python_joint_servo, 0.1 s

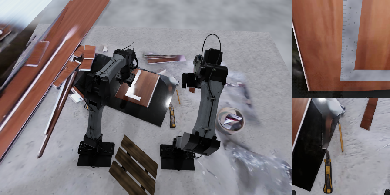R joints -12 77 97 -85 -6 -11, 271 -267 308, 44 2 -90, 2 -100 -1, 92. L joints -20 125 111 -79 0 -2, 388 90 99, -5 2 -100, -31 -95 0, 56. Camera -168 -41 943, 48 0 -88, 3 -100 2
right.servo_j([-0.205, 1.341, 1.700, -1.484, -0.107, -0.193])
right.gripper.move(0.092)
left.servo_j([-0.344, 2.180, 1.937, -1.374, 0.000, -0.032])
left.gripper.move(0.056)

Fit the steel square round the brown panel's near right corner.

left.servo_j([-0.352, 2.192, 1.975, -1.382, 0.000, -0.030])
